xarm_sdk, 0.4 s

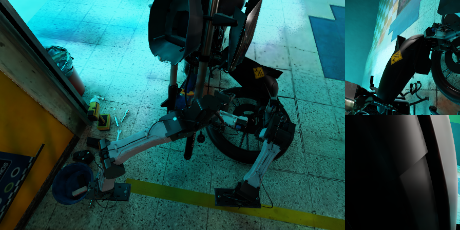R 536 -536 354, 98 -12 14, -14 -97 18, 92. L 269 -204 676, 56 -76 -33, -50 1 -87, 92. Camera -105 -13 1268, 49 3 -87, 5 -100 -1
right.set_servo_cartesian([536.1, -535.8, 353.8, 52.1, -76.6, 120.5])
right.set_gripper_position(848)
left.set_servo_cartesian([269.5, -204.1, 675.9, -110.9, -21.9, -135.4])
left.set_gripper_position(848)

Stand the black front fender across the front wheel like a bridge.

right.set_servo_cartesian([541.1, -536.5, 352.2, 52.7, -76.7, 120.0])
right.set_gripper_position(850)
left.set_servo_cartesian([269.5, -204.1, 675.8, -110.8, -21.9, -135.4])
left.set_gripper_position(850)
